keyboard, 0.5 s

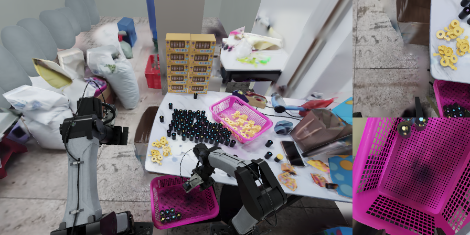R 110 820 289, -20 96 -19, -55 5 83, 45. L -246 529 379, 1 87 50, 100 0 -2, 92. Camera 846, 0 74 68, 100 0 0

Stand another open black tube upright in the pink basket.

R> d55 r41 w53 e11 l1 z18
